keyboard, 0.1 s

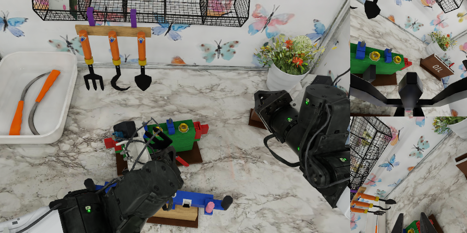R 223 441 386, -19 37 91, 63 76 -18, 23. L 15 482 262, 35 40 85, 79 -62 -3, 12. Camera 698, 5 80 60, 100 -6 0

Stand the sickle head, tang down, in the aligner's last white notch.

R> d11 f4 w4 k1 l4 L> a1 f5 s8 j4 x12
